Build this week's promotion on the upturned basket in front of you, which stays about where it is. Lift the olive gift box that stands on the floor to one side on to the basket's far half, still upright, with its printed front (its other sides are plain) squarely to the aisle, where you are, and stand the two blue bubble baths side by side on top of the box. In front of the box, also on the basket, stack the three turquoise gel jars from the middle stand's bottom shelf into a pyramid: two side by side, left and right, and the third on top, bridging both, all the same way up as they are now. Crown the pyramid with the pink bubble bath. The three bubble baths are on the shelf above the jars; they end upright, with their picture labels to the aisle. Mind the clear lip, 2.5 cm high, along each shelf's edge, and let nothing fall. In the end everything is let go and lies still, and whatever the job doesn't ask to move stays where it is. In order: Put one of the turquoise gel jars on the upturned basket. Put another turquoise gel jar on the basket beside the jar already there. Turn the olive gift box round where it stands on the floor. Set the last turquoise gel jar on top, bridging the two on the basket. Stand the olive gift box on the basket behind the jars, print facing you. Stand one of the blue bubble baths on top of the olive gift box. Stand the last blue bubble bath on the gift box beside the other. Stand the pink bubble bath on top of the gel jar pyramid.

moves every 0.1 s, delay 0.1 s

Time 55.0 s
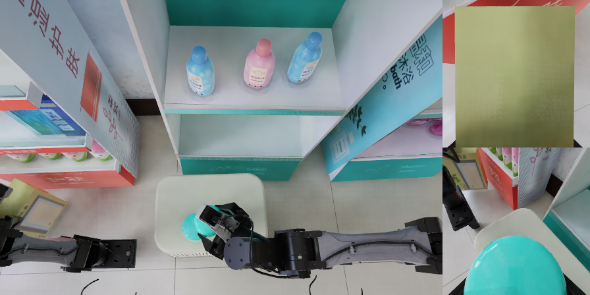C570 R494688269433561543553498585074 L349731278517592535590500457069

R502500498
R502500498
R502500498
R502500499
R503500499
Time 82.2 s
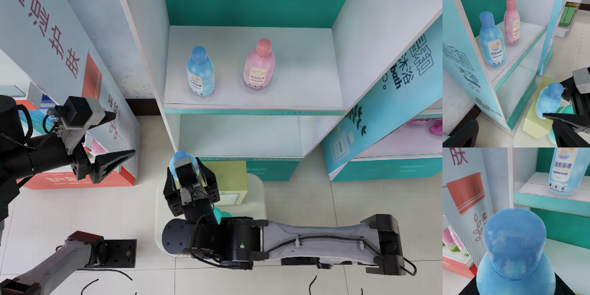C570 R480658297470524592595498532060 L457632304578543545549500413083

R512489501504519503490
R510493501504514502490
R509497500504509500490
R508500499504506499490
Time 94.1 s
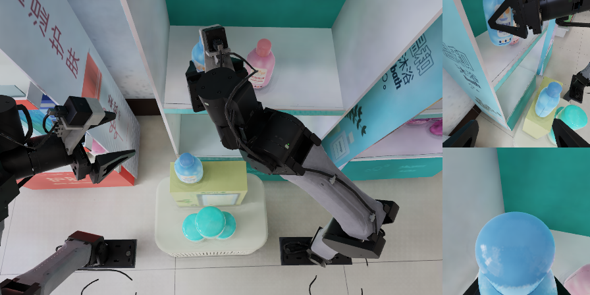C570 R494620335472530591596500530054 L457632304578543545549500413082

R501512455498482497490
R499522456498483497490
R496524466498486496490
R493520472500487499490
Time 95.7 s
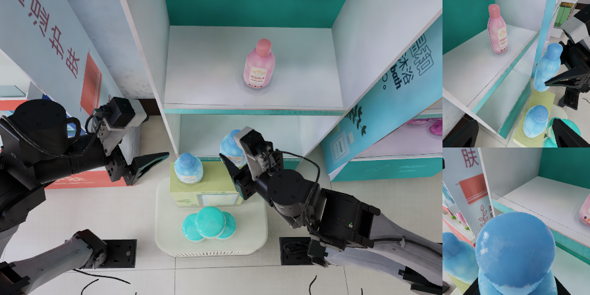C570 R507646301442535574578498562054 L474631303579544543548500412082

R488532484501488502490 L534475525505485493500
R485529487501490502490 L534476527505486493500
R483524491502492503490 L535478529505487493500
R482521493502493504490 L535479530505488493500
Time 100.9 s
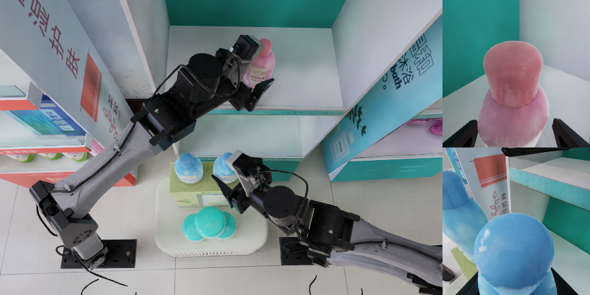C570 R503662296433533567570499571077 L523641347574526562564501423082

R502518499499500495500 L505493504
R502519499498500495500 L505494504
R502519499498500495500 L505494504
R502516499499500495500 L504497504
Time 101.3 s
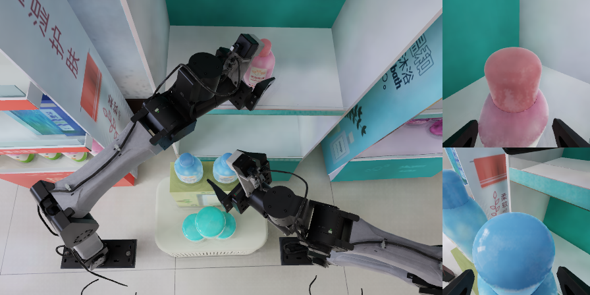C570 R503663296433533567570499571091 L524640347574525562564501423082

R502510499499500497500 L504500503
R501506499 L503501502
R501503499
R501503500
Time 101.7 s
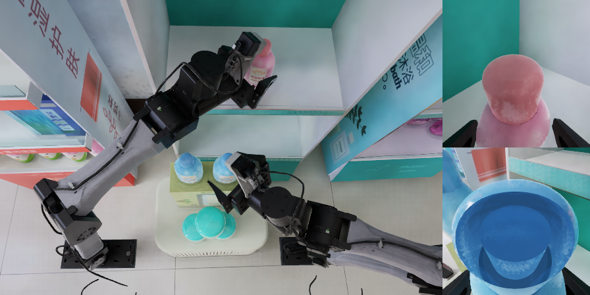C570 R503666296434535566570498571091 L525640348574525562564501423082

R507490493 L499498500
R513478487
R517467483
R520454486499497501500 L499499500500500500460
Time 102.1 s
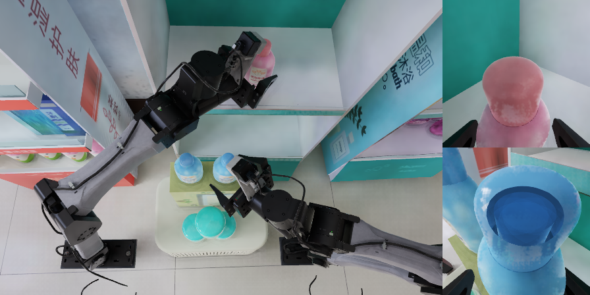C570 R505665293434537566569496572091 L525640348574524562564501423082

R523454490496495500500 L499500500500500500460
R520466496494492496496 L499500500500500500470
R513478498493488494500 L499500500500500500478
R508489500492484492495 L499500500500500500478
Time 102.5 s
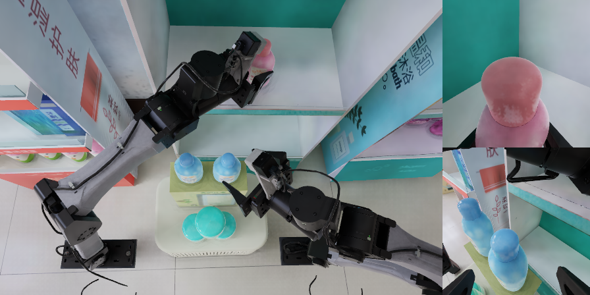C570 R512649293432535565568499573089 L525640348574524562564501423056

R504494500492480491500 L499500500500500500478
R507497502493478492500 L499492500
R510500501494476494500 L499485500
R513503498496477497500 L499471500
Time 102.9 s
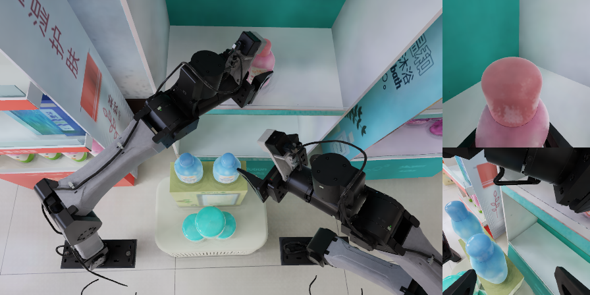C570 R518646299431543558563498577086 L525640348574525562564501423056

R511502494498477499500 L499458499
R508499490500478502494 L497463498
R508498491501481504494 L495477497
R515501493502483506495 L495495498
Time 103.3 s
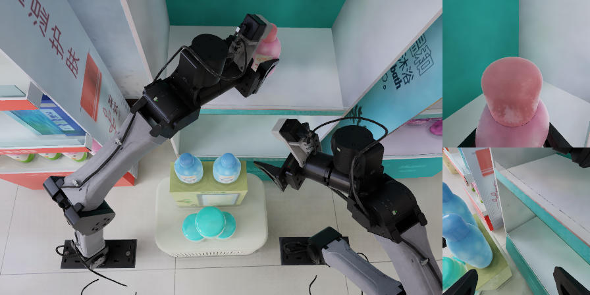C570 R526649303427547549555499583082 L526629349575523563564501423056

R522506495502485507500 L497501499
R517509492501486506500 L498496500
R516511487501487508500 L498492500
R516510485502488510500 L498491500
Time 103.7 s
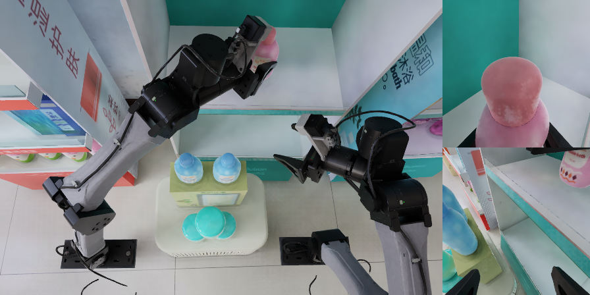C570 R536651306424543549553498585079 L525631348574526562564501423056

R520511487502491511500 L499491500
R515508485503492511500 L499492500
R508505483503491511500 L500492499
R506504485502492511500 L500495500
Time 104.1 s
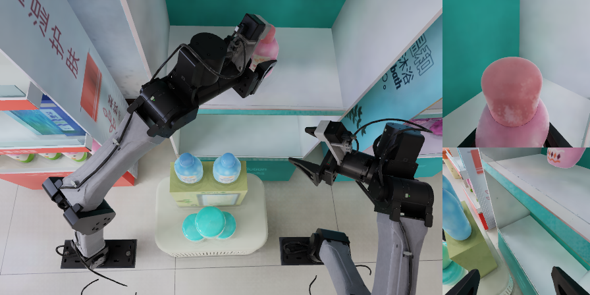C570 R546656306423538550553497585079 L525630348574525562564501423056

R503502487501493511500 L500498500
R499500488500493510500
R498500490499494510500
R499499492498496510500
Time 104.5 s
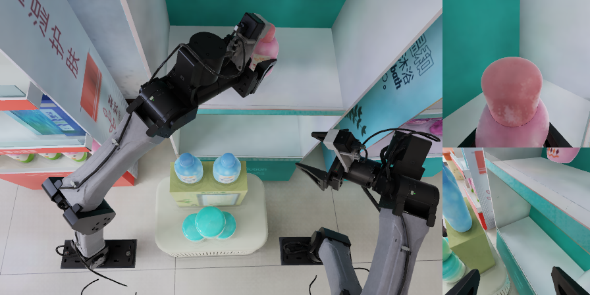C570 R549658304421535550552494585079 L525630348574525562564501423056

R501499493498497511500
R501499493498497512500
R501499493498497512500
R500498493498497512500
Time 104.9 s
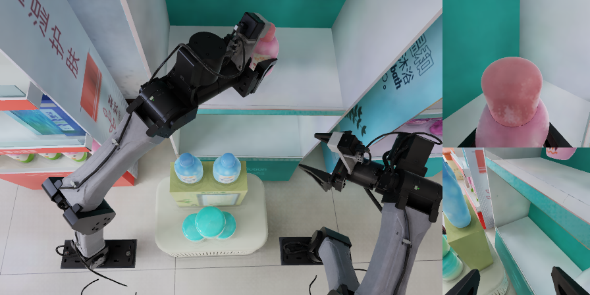C570 R552659304421533551551492585079 L525629348574524563564501423056

R497495493498497511500
R495493493497498511500
R494492494497498511500
R494491494497499511500
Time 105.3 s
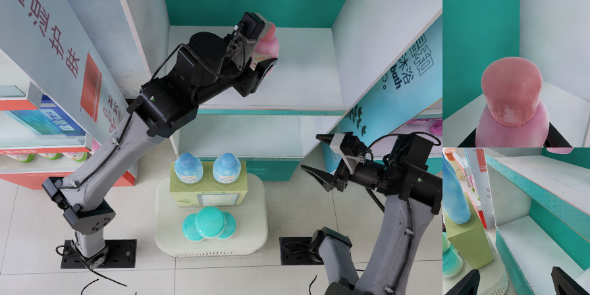C570 R553661304420533550550493586079 L525629349574524563564501423056

R494491495497499511500
R494491495497499511500 L499498499
R495492496497499510500 L499498499
R496494497497499508500 L499498499
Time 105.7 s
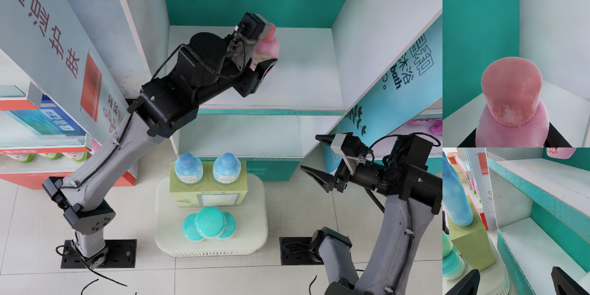C570 R552660303418531549550495586079 L525630349574524562564501423056

R497496498498499506500 L499498499
R499498499499500503500 L499498499
L499498499
L499498499
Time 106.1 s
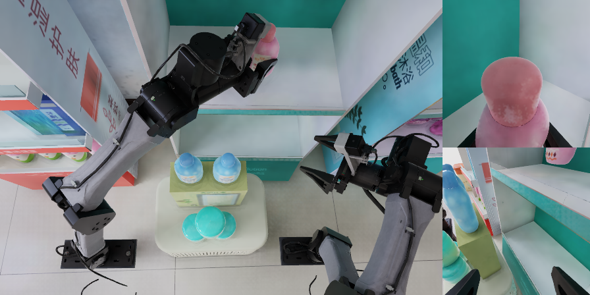C570 R551658303416527548550500587079 L525630349574524562564501423056

hold
L499498499
L501496484500502500490
L502493469500504500490
L502492466500504500490
L502486457501505499490
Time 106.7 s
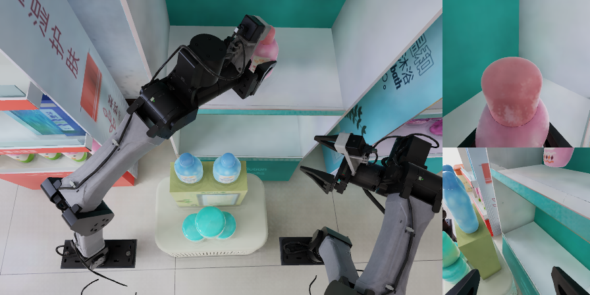C570 R551658303416526548550501587079 L525631347575526561563501423056

L502482450501505499490
L501485450501505499490
L500487449500504500490
L499492452500503501490
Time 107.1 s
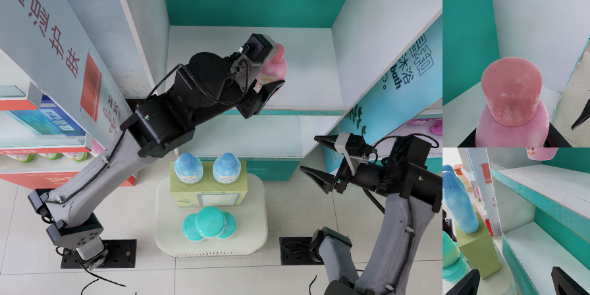C570 R551658303416526548550501587079 L528626332580524555556501417056

L498496456499502501490
L496501456499501502490
L495503456499501502490
L494503457499501502490
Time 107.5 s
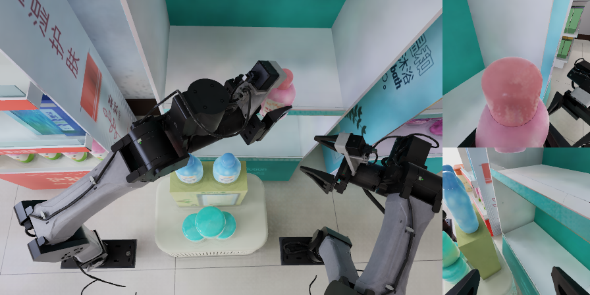C570 R551658303416526548550501587079 L529624318584523549550502413056

L493505456499501501490
L491507457499500501490
L490509459499500500490
L489510462500500499490
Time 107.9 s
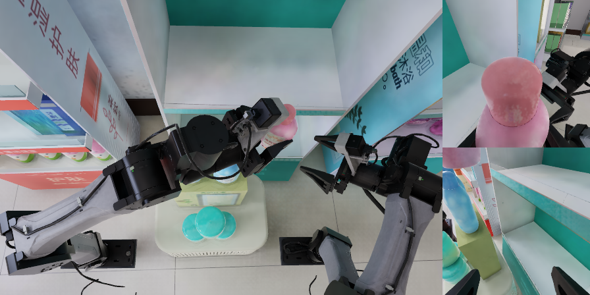C570 R551658303416526548550501587079 L529626302586526543544502410056

L488512465501500498490
L489508473501499497490
L490506479501498496490
L490505483501497495490
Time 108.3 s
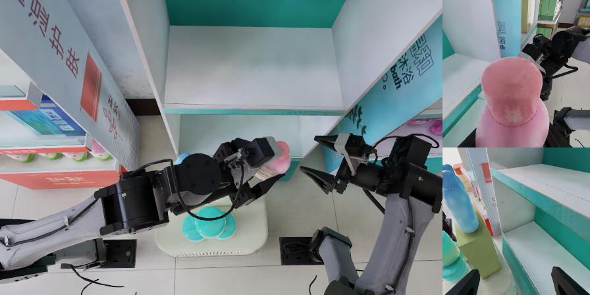C570 R551658303416527548550501587079 L526633290588529538539503408056

L485513481501496495490
L482518477501495496490
L482516479501495496490
L480514483501491495490
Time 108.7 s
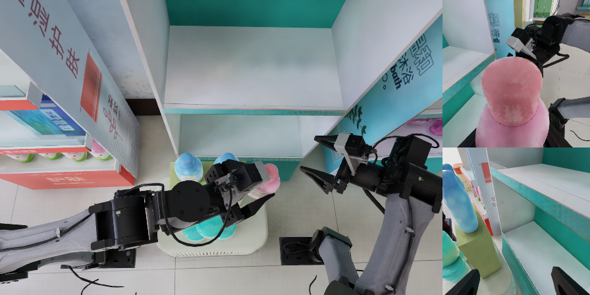C570 R551658303417527548550500587079 L522640282588529537538503408056

L476515487501487495490
L473519487501484496490
L468520492501479496490
L465520498502474496490
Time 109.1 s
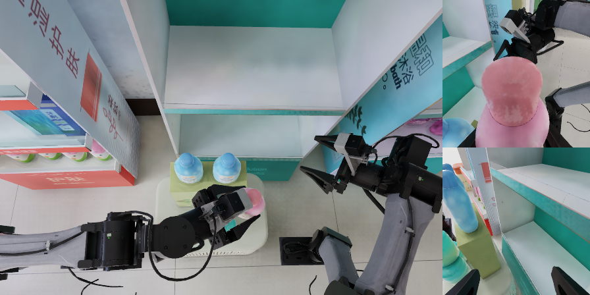C570 R551658303417527548550500587079 L516648274586528542543504410056

L470514505501476497490
L467515508502473497490
L464516510502472498490
L467518508503475500490
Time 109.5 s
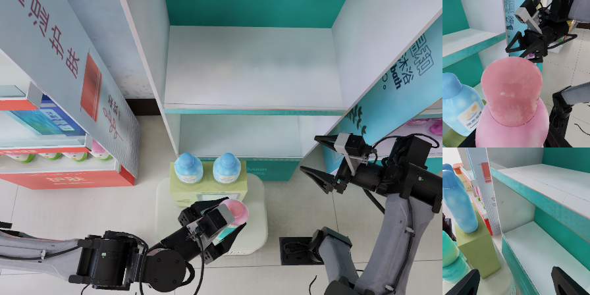C570 R551658303417527548550500587079 L509653271579526556557503418056

L469520509503478501490
L471523511504479502490
L472525509504482503490
L475523507504484504490
